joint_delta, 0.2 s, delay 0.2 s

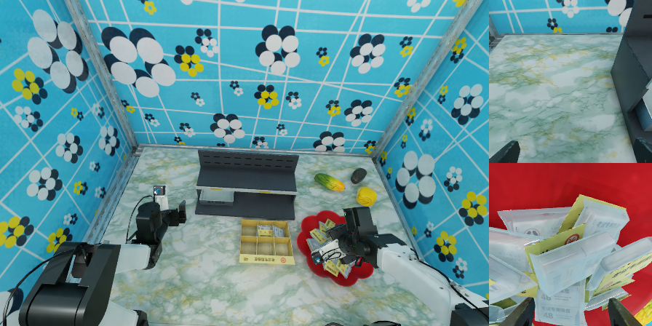R joints 8 74 37 -27 0 -110, 282 -266 50, 42 7 -90, 80 45 41, 60. L joints -1 89 22 43 -2 -2, 388 304 82, 92 2 -40, 3 -100 1, 93. Camera -51 45 797, 67 0 -74, 3 -100 3

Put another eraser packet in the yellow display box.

R500495477512504499492
